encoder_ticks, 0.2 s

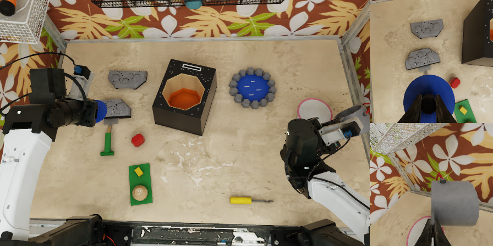R joints 17 72 24 26 68 43, 308 -374 181, 60 -79 -14, -77 -52 -35, 4. L joints 3 75 71 -54 5 12, 331 305 219, 53 -7 -85, -19 -98 -3, 20. Camera 3 0 866, 40 6 -91, 3 -100 -5
2236,2864,2320,2343,2821,2533,4,2082,2897,2855,1437,2110,2189,20

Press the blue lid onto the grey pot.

2239,2862,2323,2405,2805,2518,0,2087,2892,2839,1450,2114,2191,0
